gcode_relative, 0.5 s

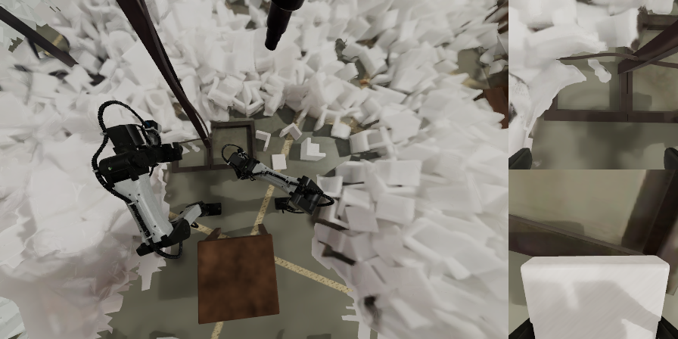R 216 -3 78, 20 5 -98, 29 -96 1, 80. L 275 308 316, 46 -1 -89, 3 -100 2, 94. Camera 65 -6 894, 17 -5 -98, -8 -100 4

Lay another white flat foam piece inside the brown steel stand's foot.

T1 G91 G1 X115.9 Y51.0 Z-5.8 A-0.1 B-0.2 C5.7 S73.2
